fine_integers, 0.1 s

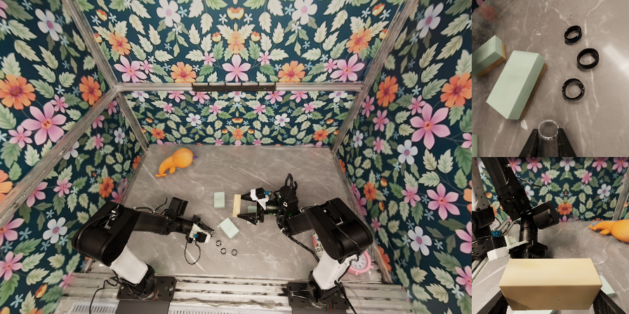R 261 -34 155, 4 100 -5, 100 -4 -2, 76. L 205 99 18, 2 -82 -57, -82 32 -48, 19. Camera -103 -46 853, 67 5 -74, 4 -100 -3
26130,-3376,15501,-12828,-12063,-11997,7568,20476,9944,1848,11527,-21871,11508,1891

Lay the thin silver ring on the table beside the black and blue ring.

26153,-3377,15487,-12845,-12054,-12000,7382,19967,10027,1644,11510,-21749,11278,1498
